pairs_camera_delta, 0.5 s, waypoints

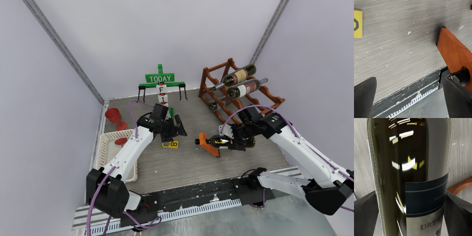R 274 119 693, -43 41 80, -1 -89 45, 74. L 6 94 714, 51 16 84, 82 -39 -42, 81. Camera 824, -1 -54 -84

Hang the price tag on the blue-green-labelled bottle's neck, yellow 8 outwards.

R: position x=+0 y=+0 z=+0 rotation rx=-0.1 ry=-0.1 rz=+0.0 grip=-5 | L: position x=-27 y=+5 z=+30 rotation rx=-22.8 ry=-20.5 rz=-27.0 grip=-1
